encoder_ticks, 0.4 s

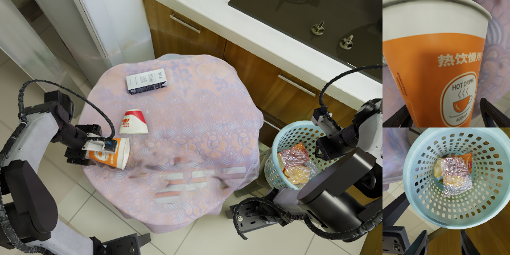R joints -60 85 56 -62 0 -63, 116 -456 75, -1 2 -100, 4 -100 -2, 40. L joints 0 110 74 -61 11 115, 314 218 32, -12 -18 -98, -91 41 4, 82. Camera 41 -23 806, 33 -9 -94, -26 -97 0
1362,3018,2688,1339,2051,1332,40,2045,3305,2889,1358,2169,3352,82

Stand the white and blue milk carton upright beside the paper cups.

1635,3039,2730,1259,2005,1873,40,2084,3235,3102,1069,2170,3355,81
